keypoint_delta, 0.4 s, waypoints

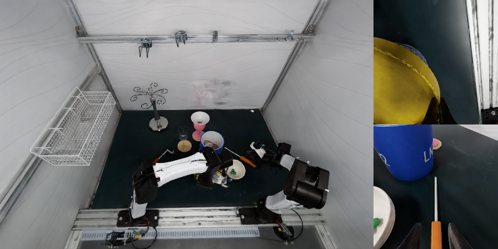R 362 810 440, -68 50 54, 61 -1 79, 36. L 87 759 263, -1 100 0, -27 -1 -96, 3. Camera 888, 0 77 64, 100 0 0

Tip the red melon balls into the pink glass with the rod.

R501521502504501504500503496 L502526500502500504498500496
